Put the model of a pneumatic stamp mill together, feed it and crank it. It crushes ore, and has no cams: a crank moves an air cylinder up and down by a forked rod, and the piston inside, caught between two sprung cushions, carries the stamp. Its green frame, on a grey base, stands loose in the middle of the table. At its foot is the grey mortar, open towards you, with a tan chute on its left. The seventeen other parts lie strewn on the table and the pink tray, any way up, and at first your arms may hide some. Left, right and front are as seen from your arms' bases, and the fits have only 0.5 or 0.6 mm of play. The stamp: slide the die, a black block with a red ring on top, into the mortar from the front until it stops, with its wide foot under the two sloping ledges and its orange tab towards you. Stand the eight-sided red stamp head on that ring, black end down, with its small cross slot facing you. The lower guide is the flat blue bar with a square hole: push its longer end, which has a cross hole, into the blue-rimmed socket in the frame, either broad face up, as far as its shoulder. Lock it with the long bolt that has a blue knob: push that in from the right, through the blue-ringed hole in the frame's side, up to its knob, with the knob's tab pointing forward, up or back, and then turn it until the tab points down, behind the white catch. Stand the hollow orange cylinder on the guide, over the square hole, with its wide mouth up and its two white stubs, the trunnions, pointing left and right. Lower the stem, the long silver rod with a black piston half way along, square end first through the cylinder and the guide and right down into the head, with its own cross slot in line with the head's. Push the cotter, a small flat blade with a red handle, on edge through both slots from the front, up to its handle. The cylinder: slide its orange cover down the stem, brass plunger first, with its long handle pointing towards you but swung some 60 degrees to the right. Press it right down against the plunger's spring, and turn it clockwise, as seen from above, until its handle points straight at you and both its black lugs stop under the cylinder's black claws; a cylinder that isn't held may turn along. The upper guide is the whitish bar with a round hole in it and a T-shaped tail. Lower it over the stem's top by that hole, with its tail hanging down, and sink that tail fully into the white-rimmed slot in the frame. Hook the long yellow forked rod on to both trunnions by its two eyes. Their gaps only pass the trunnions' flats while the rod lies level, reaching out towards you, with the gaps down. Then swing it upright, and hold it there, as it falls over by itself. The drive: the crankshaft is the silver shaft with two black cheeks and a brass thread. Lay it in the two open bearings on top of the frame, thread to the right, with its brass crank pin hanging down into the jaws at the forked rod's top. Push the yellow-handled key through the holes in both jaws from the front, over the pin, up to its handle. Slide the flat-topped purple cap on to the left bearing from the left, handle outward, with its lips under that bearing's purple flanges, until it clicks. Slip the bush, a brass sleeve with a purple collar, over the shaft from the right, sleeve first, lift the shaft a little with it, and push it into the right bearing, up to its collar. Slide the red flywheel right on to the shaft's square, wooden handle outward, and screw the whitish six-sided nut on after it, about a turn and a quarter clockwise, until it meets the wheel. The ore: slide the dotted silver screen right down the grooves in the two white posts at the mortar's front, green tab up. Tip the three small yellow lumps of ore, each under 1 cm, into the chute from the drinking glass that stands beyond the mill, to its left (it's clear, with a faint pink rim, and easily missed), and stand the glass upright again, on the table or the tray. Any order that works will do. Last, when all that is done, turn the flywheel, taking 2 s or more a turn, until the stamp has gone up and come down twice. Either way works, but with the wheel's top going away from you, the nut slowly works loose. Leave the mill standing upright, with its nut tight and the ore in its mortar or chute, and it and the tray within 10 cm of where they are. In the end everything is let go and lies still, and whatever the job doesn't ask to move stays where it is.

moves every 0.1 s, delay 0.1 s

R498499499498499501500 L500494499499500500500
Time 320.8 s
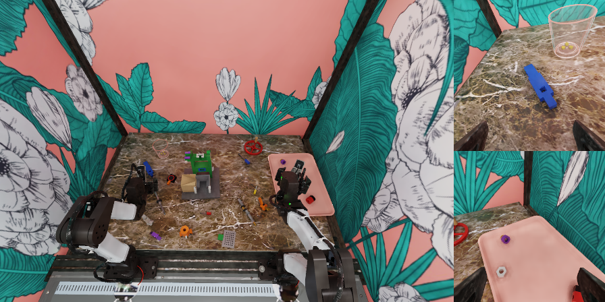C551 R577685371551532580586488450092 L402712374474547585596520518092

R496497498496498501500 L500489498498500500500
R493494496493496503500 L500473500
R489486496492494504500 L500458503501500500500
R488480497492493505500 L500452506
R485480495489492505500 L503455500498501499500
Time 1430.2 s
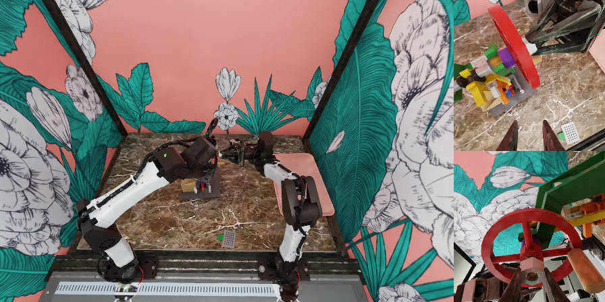C551 R493660377401503490506596473022 L487655351525584548589498455028

R500500502503501500490
hold
hold
hold
R500500501501501500514
R500501500500500500511
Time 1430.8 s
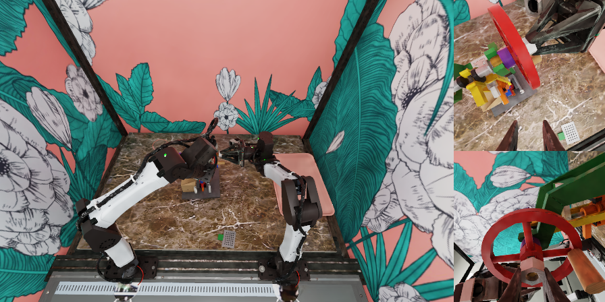C551 R493660377401503490506597475023 L487655351525584548589498455028

R500501500500500500510
hold
R501498498
R502498497
R502498497
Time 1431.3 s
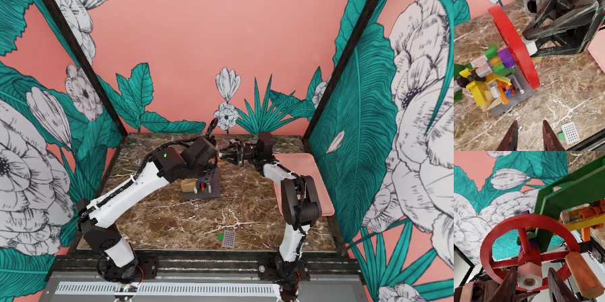C551 R493661377400503491505596474033 L487655351525584548589498455028

R502497497
R502497497
R502498497
R502498497
R502497497
R502497497
R502497497
R502497497
R502497497514499501500
R502498497527499502500
R502497497547499504500
R502496497562499505500
R501496498572499506500
R502496498577499507500
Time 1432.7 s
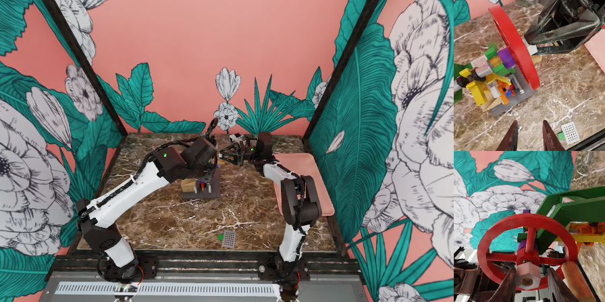C551 R493660376400504492503599515033 L487655351525584548589498455028

R502496498579499507500
R502496498581499507500
R502497498582499507500
R501497498582499507500
R501497498582499507500
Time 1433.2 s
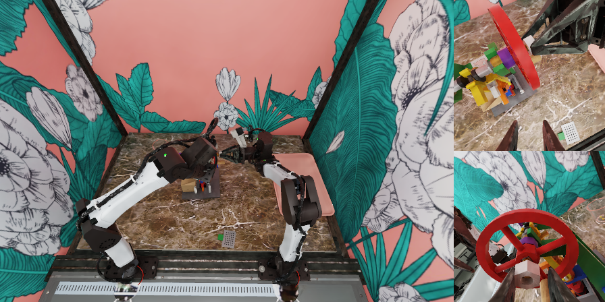C551 R493661372400502495497548588033 L487655351525584548589498455028

R502497498582499507500
R502497498582499507500
R501497498581499507500
R502497498581499507500
R501497498581499507500
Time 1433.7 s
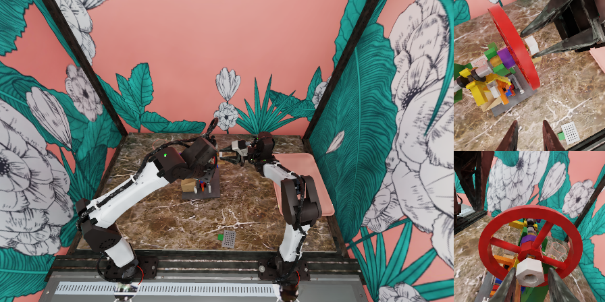C551 R493665370400499496497455589033 L487655351525584548589498455028

R502497498572499506500
R502497498563499505500
R502497498542499504500
R502497498525499502500
R501497498512499501500
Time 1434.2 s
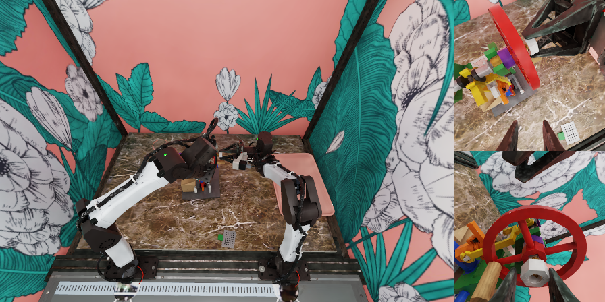C551 R493667372400497494501406533033 L487655351525584548589498455028

R501497498506499501500
R502497498
R502497498
R502498498
R501499498
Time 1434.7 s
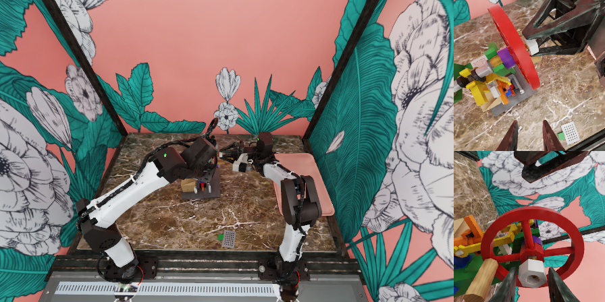C551 R493667372400497494502403524033 L487655351525584548589498455028

R501500498
R502500498
R502500498
R501500498
R501500498497499499500
R502500498497499499500
R502500498497499500500
R501498498
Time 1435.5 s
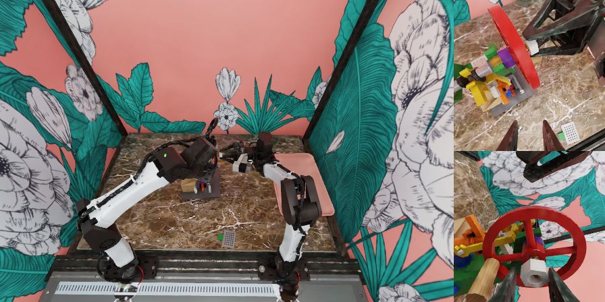C551 R493668372400497494501403524033 L487655351525584548589498455028

R501497498
R502499498
R502500498497499499500
R502500497497499499500
R501500497497499499500
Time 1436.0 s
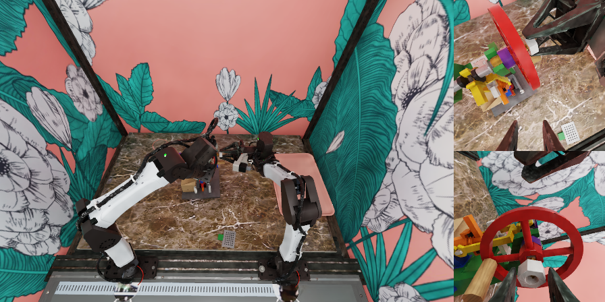C551 R493667372400497494502403523033 L487655351525584548589498455028

R502498498
R502497498
R502496498
R501496498
R501496498
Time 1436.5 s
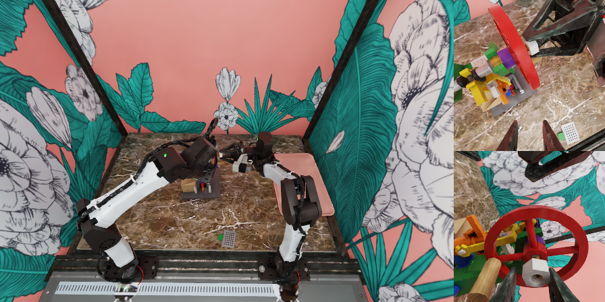C551 R493668372400497494501403524033 L487655351525584548589498455028

R502496498
R502496498
R502496498
R502496498
R501496498
R501496498
R501496498499499500494
R501496498499499500494
R501496498498499500488
R502498497498499500488
R502499497497499500488
R502499497497499500488
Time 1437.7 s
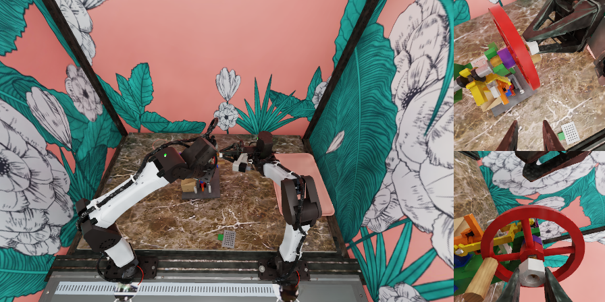C551 R493667372400497494501403523024 L487655351525584548589498455028

R501499497497499500494
R501499497498499500494
R502499497499499500494
R502499497499499500504
R502499497
R502499497
R501499497
R501499497
R501499497
R501499497
R502499497
R501499497
R501499497
R501499497
R501499497
R499499497
R496499497
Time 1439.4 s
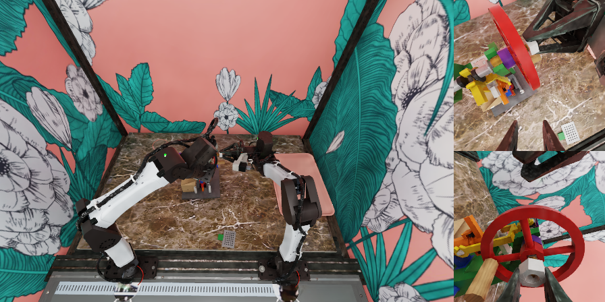C551 R493667372400497494501403525024 L487655351525584548589498455028

R497499497490499499500
R497499497480499499500
R497499497465499497500
R497499497454499496500
R497499497447499496500
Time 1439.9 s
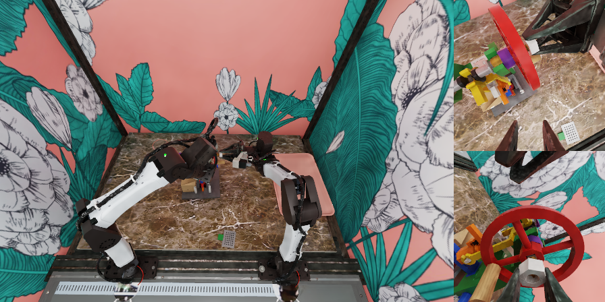C551 R493667372400497494500410545024 L487655351525584548589498455028

R497498497442499496500
R497498498441499495500
R497498498441500495500
R497498499440500495500
R497497499440500495500
